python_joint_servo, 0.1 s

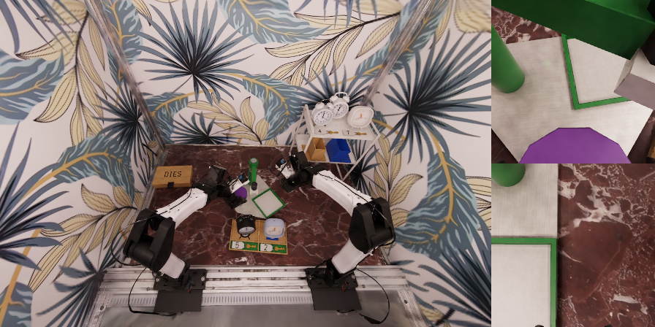R joints 20 98 75 -42 -5 -13, 380 -151 121, 35 23 -91, 56 -83 0, 35. L joints -24 89 56 -16 29 30, 328 69 124, 29 -67 -68, -91 -41 1, 85. Camera -94 68 887, 62 -3 -79, -1 -100 3
right.servo_j([0.356, 1.708, 1.314, -0.730, -0.095, -0.224])
right.gripper.move(0.035)
left.servo_j([-0.420, 1.554, 0.969, -0.287, 0.501, 0.528])
left.gripper.move(0.085)

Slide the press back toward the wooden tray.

left.servo_j([-0.401, 1.517, 0.967, -0.326, 0.511, 0.544])
left.gripper.move(0.086)
